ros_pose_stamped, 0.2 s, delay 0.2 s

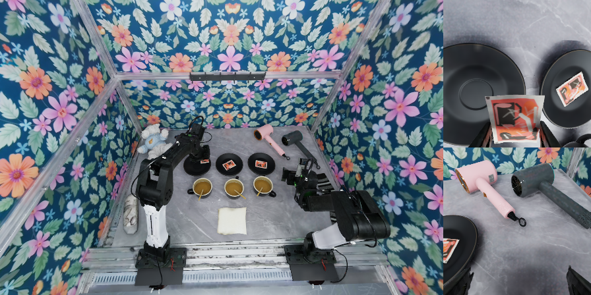R 369 -323 80, 91 -10 -41, -12 -99 -3, 96. L 444 146 100, 32 -22 -92, 0 -97 24, 45. Camera -126 67 876, 64 -2 -77, -2 -100 0
right_pose: {position: {x: 0.3687, y: -0.3228, z: 0.0802}, orientation: {x: 0.837, y: -0.061, z: 0.543, w: 0.019}}
right_gripper: {position: 0.0962}
left_pose: {position: {x: 0.4444, y: 0.1457, z: 0.1002}, orientation: {x: 0.980, y: 0.020, z: 0.159, w: 0.118}}
left_gripper: {position: 0.0447}

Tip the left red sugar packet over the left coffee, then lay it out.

right_pose: {position: {x: 0.3688, y: -0.3228, z: 0.0803}, orientation: {x: 0.837, y: -0.062, z: 0.543, w: 0.019}}
left_pose: {position: {x: 0.4521, y: 0.1466, z: 0.0476}, orientation: {x: 0.988, y: 0.004, z: 0.000, w: 0.156}}
left_gripper: {position: 0.0399}
